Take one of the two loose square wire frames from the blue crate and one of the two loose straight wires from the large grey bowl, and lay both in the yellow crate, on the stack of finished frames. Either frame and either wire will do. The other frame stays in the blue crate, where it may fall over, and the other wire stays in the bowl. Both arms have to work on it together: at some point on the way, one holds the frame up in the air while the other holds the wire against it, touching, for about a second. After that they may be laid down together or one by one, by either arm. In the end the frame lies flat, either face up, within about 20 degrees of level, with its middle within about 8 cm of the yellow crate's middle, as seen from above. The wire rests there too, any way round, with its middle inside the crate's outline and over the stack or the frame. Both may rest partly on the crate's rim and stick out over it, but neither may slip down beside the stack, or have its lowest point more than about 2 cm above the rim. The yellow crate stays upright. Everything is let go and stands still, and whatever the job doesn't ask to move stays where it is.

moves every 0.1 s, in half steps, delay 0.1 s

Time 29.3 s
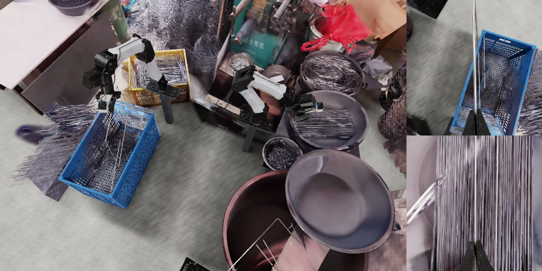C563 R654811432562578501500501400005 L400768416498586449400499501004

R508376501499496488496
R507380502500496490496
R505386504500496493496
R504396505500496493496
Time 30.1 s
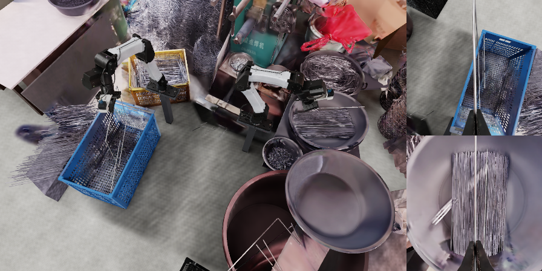C563 R654785431563578501500501400005 L400768416498586449400499501004

R508458504499498488496
R511460502499498486496
R514460502498498484496
R516458501498496484496
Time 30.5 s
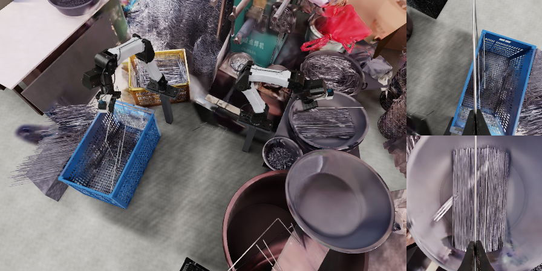C563 R653785432561580501500501400005 L400768416498586449400499501004

R516458501498496484496
R514462502498498484496
R510474503499496488496
R508484504500498490496
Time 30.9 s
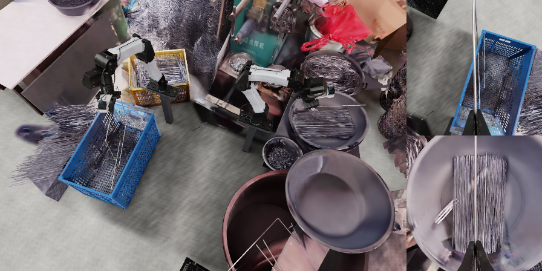C563 R654781432563577501500501400005 L400768416498586449400499501004

R508486501500498493496
R507490500
R504494499
hold
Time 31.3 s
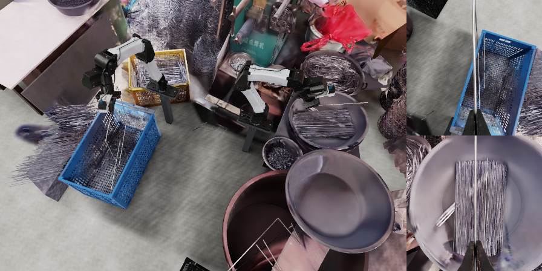C563 R655779432566575501501501400005 L400768416498586449400499501004

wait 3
R500502513500496500496 L492500509501504502497
R501502524500492500496 L483500518501510502497
R500502557500482503496 L462500543502522503497
R499504586501474504496 L443496565502536506497
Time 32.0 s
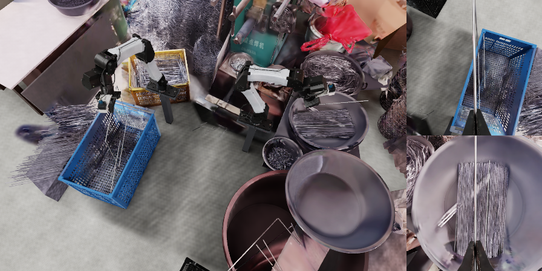C563 R656779434566575503505500400005 L399769417498587450400499503004

R492508610500468507496 L427484589500548510497
R483508618499466508496 L422470603498556514497
R469508620497466510496 L425466610498558517497
R459510615497468510496 L429472612500560517497
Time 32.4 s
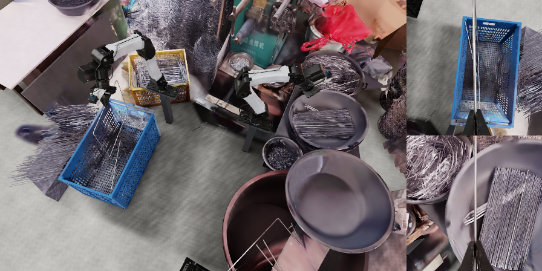C563 R655779455563575520530500405005 L388771430487588455403499526004

R445520608496470511496 L436480615502562516497
R440530600494470512496 L439482615505562516497
R433550587493470510496 L440486614505562516497
R430570577493470510496 L442486613508562517497
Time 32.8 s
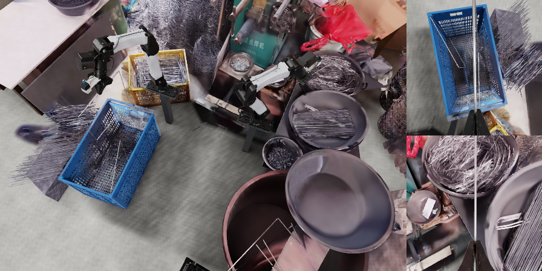C563 R647779478554576536555501416005 L378771448471589464416494553004

R427594566493468508496 L443490612509562518497
R430600564495466504496 L443492612512564519497
R430600560497464500496 L449492615512564519497
R430596560500462497496 L453490617512564519497
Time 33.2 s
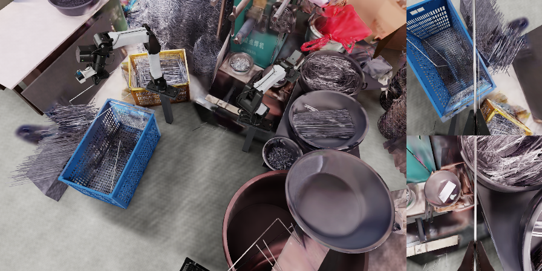C563 R633793490540580545574502432005 L370773465459589480435488575004

R427592556502462496496 L459490623514566519497
R423592554502462496496 L465488623516566518497
R417592549502460496496 L473488625518566517497
R415592543502460496496 L480488627518566517497
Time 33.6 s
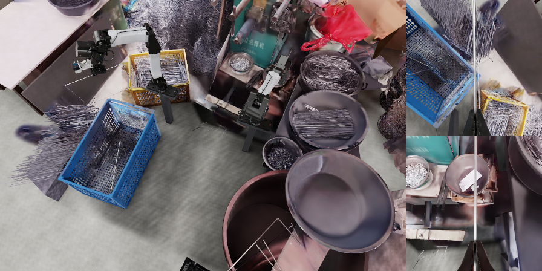C563 R618808500526580554589501455005 L364775482453588500462480590004

R415592536505462496496 L489490630519566516497
R413590530505462496496 L495490631521566515497
R412580526505460496496 L503488632521564515497
R409568522503460498496 L509488630522564513497
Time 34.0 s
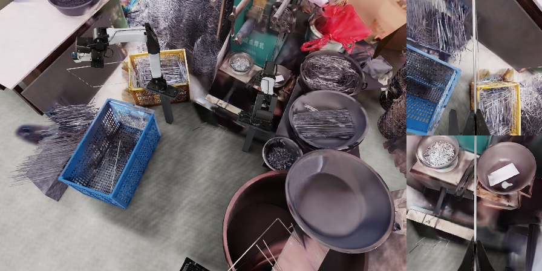C563 R601823505510580559598501481005 L362777500455587521491473596004

R407546519505460496496 L516494635524564512497
R402530516506458498496 L518498638524564509497
R400518507503458498496 L524506649526566505497
R402514498502460499496 L526510653527564503497
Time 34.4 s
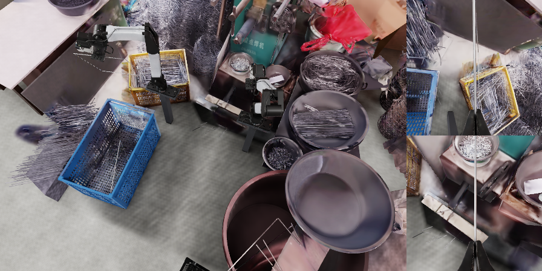C563 R583830508494579561600501509005 L364780520464584540521466592004

R400516487499460498496 L533520655526564498497
R401512481499460498496 L538526656526562495497
R402512483498462497496 L552526653527560493497
R403512487499464498496 L559524650527560493497
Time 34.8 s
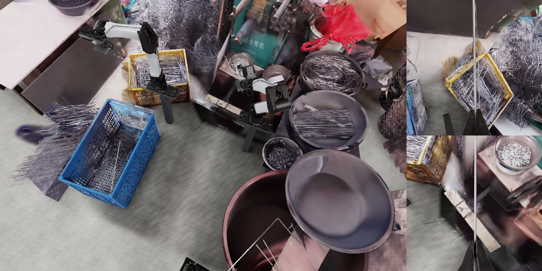C563 R565831506477579557593501536005 L369785543483582555547458578004

R404514519500472497496 L571524646527560490497
R404516549502480499496 L581522642526560488497
R399522585504488499496 L594522637525558487497
R395522607507492502496 L605522631524558485497
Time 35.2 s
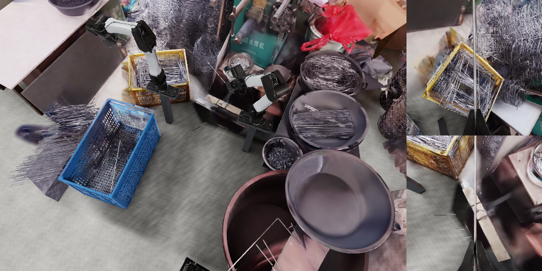C563 R548835508468581548584501554005 L380792565505579561566451557004

R391522618510496503496 L615522621524558482497
R391524618508496504496 L620522615522558479497
R386526612507496502496 L621520599519554478497
R387534603503494500496 L617514587519550478497
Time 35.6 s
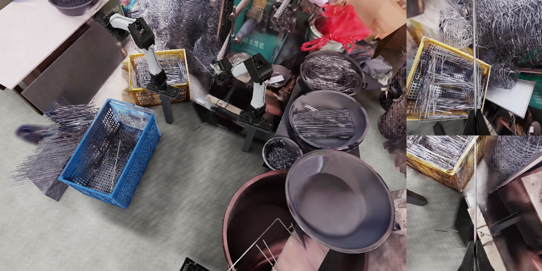C563 R529839527464580548581501559005 L397799584529575559576444533004

R386540592502494499496 L591502562518536481497
R388546583498494497496 L569494543517526482497
R389554572495494494496 L541486525514514485497
R392560565491494492496 L525484514512508486497
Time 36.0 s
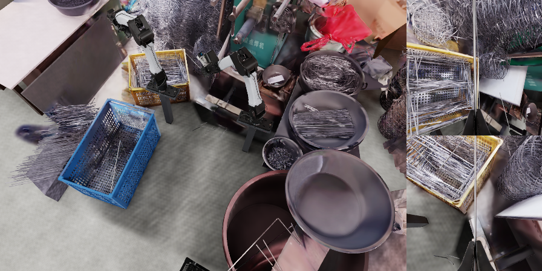C563 R507841546458576550577501563005 L410803594543572554578440517004

R412568546490496490496 L519484508510506487497
R429576532488496487496 L518482507510506487497
R466584508485500486496 L519484508510506487497
R488586497485502486496 L518482507510504487497
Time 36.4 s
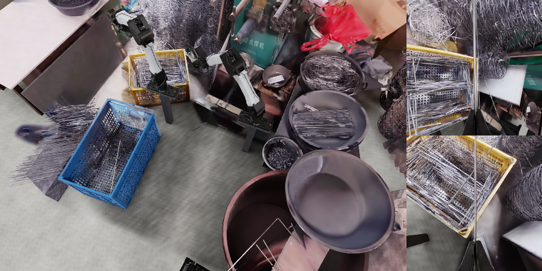C563 R489845559455574550574501567005 L410803594545571554578440515004

R508588484488502487496 L516484505509504488497
R511584482489502488496 L514486505506502491497
R511576482491502492496 L510490503504502495497
R508568487494502492496 L507494500
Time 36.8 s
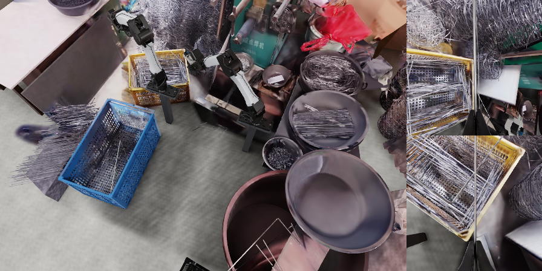C563 R488854559457577547574501567005 L412801595548567556576436512004

R507556490496502495496 L502496499
R506550491496504495496
R509546488495504494496
R509544486495502494496
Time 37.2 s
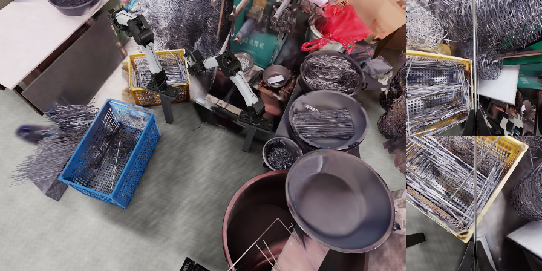C563 R487857559457577547574501567005 L412801595549566557576436510004

R512542486494504492496
R512542486494504492496
R512542486494504492496
R512542486494504492496
R512540486494504492496
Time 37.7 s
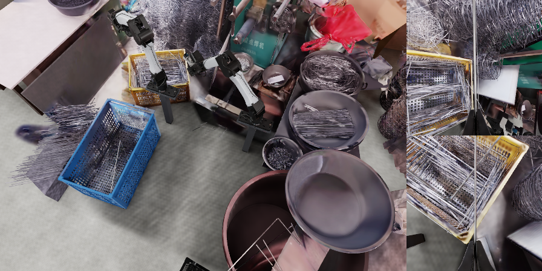C563 R487857559456577547574501567005 L412801595549566557576436511004

R515534486492504493496
R516524491494502495496
R514514492494502495496
R513514490494502495496
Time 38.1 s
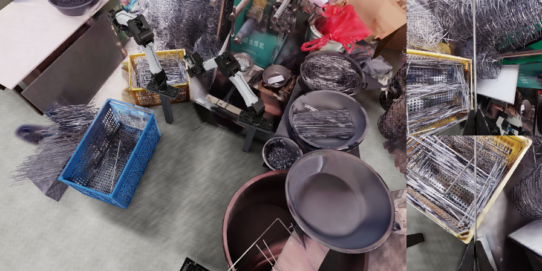C563 R487860558457577547574501567005 L412801595549567556575435511004

R510514490494502495496
R511514492495502494496
R511512492496500495496
R510512493
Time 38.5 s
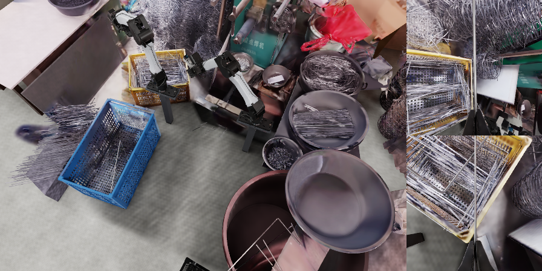C563 R487860558458578547575501566005 L412801595549567556576436511004

R508510494
R507510492
R507510492
R507510492
R505508494
R504506495
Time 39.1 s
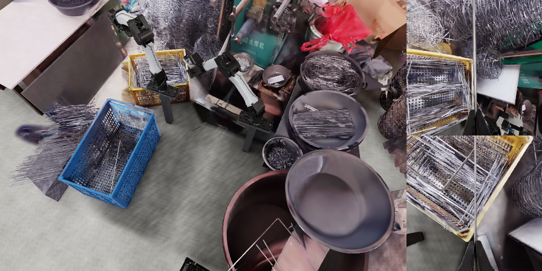C563 R487861558458578546575501566005 L412801595548567556576436511004

R502504496
R502504496
R502504496
R503504498
R503504498
R502502496
R502504496
R503502498
R503502498
hold
L501508502
L501520502
L503552500
L503582500502500496497
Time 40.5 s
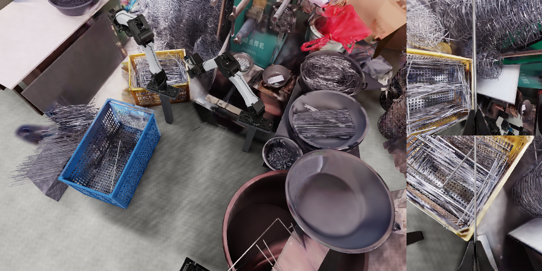C563 R488862557459579546575500567005 L412802595548567556576436511004

R494492505 L502610499
R487484512505500506496 L494620502
R473476520510498510496 L481624502
R463470527512498513496 L470626497
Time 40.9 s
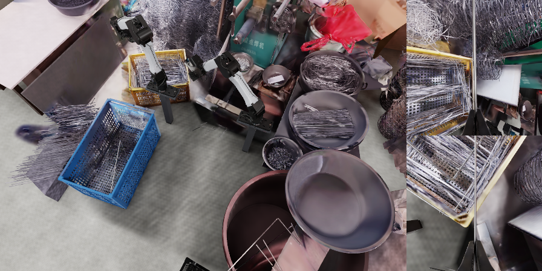C563 R492866553465584540575500566005 L413813595551564557573432510004

R447472527512496513496 L456628491499500508497
R435476526512494513496 L446630485497502510497
R422480523511492512496 L440636480497504510497
R414484514508490511496 L438638476497506510497
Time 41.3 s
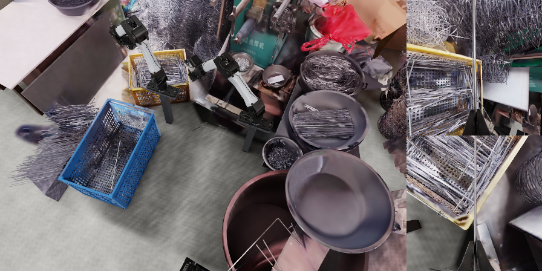C563 R490869554465585539574500567005 L407828596552561560570430511004

R407488509507490510496 L436648478495508516497
R410490507506490508496 L438658476491510524497
R413492507506490508496 L444668475487510527497
R418492506503492508496 L449676471485512531497
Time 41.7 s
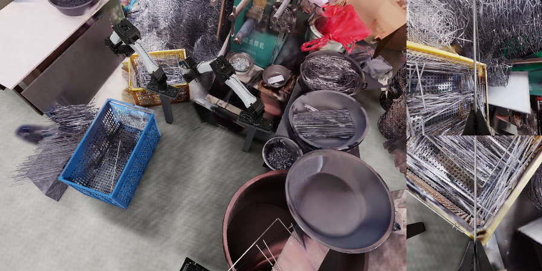C563 R480873553464586536571500571005 L397842596554554564564424510004

R422494508504492509496 L459680471484512529497
R425498506503492508496 L466680468481514529497
R439504505504494509496 L478668467481514529496
R449510505504496509496 L484654465480512527496
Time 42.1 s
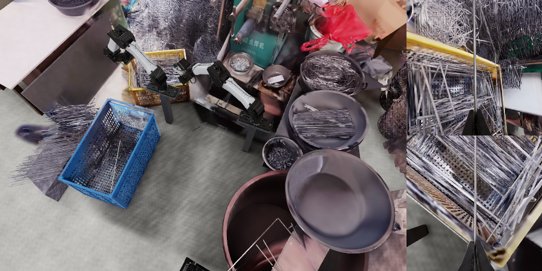C563 R472877553464587534568499573005 L389859596553553566566425508005

R461514504504496509496 L495634464478512524496
R465516503504496509496 L500622463477512522496
R468514501504496509497 L506604461475510521496
R473512497504496509497 L509594458475510521496
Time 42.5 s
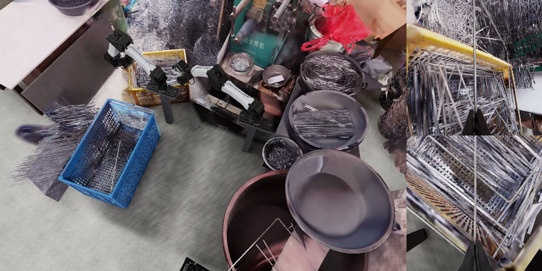C563 R469881554464587534568499573005 L386870597552554566568427506005

R475508496504496509496 L512584459475510521496
R475508496503496508496 L513582458474510519496
R475508496503496508496 L513580458474510519496
R475508496503496508496 L513578458474510519496
